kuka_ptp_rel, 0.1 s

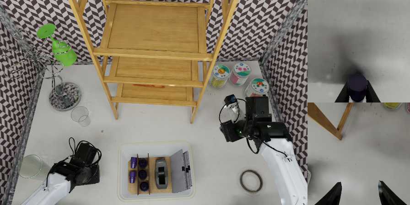R joints -1 77 64 -51 -8 -19, 319 -282 163, 43 14 -89, 34 -94 2, 60. L joints -21 68 30 -43 -5 -26, 180 249 22, 16 1 -99, 9 -100 0, 25. Camera 15 -3 941, 47 0 -88, -2 -100 -1

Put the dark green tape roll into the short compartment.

R: PTP_REL {A1 -1.75, A2 2.69, A3 2.30, A4 -1.99, A5 0.42, A6 -3.19}
R: GRIP(72.3)
L: PTP_REL {A1 -2.05, A2 -0.89, A3 2.71, A4 -3.74, A5 -0.55, A6 -1.87}
L: GRIP(21.3)
